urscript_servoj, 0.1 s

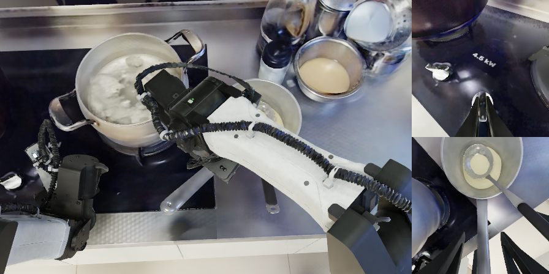R joints 43 112 90 -67 14 84, 300 -39 140, 17 -16 -97, -66 -75 1, 60. L joints -15 98 20 25 -35 -37, 306 280 30, 62 43 -66, 56 -83 -1, 11. Camera 54 -5 820, 38 -2 -92, -5 -100 0
servoj([0.7446, 1.9476, 1.5677, -1.1757, 0.2363, 1.4575]) # right
rq_move(93) # right
servoj([-0.2558, 1.7122, 0.3423, 0.4395, -0.6051, -0.6425]) # left
rq_move(225) # left

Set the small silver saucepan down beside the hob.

servoj([0.7398, 1.9485, 1.5517, -1.1519, 0.2367, 1.4513]) # right
rq_move(94) # right
rq_move(255) # left
